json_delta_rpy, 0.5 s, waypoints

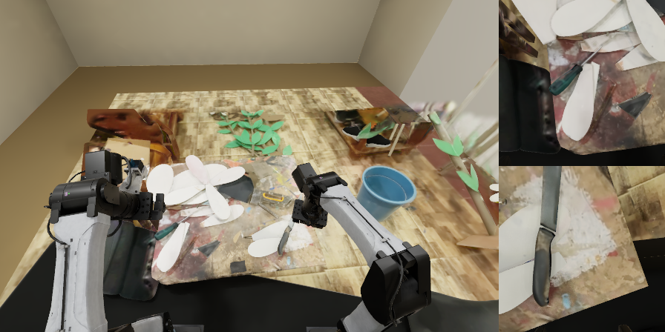R 314 -170 146, 11 -4 -99, -27 -96 1, 46. L 272 305 297, 45 0 -89, 2 -100 1, 95. Camera -48 12 838, 66 1 -75, 1 -100 0

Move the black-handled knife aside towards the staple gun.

{"right": {"position": {"x": 17.4, "y": 54.1, "z": -57.1}, "rotation": {"roll": 1.7, "pitch": 7.1, "yaw": -8.9}, "grip": 0.48}}
